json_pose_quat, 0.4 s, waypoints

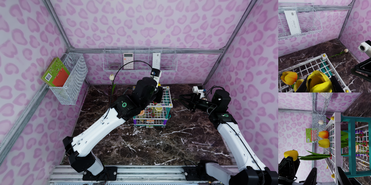R 323 -171 340, 49 86 -13, -1 -14 -99, 29. L 327 -33 430, 78 -51 -36, -51 -85 10, 29. Camera -81 59 886, 63 1 -77, 0 -100 -1
{"right": {"position": [0.323, -0.171, 0.340], "rotation": [0.633, -0.731, 0.170, -0.190], "gripper": 0.029}, "left": {"position": [0.327, -0.033, 0.430], "rotation": [0.190, 0.802, -0.192, 0.532], "gripper": 0.029}}

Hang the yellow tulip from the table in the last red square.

{"right": {"rotation": [0.632, -0.732, 0.166, -0.192], "gripper": 0.030}, "left": {"position": [0.326, -0.031, 0.423], "rotation": [0.189, 0.802, -0.197, 0.532], "gripper": 0.023}}
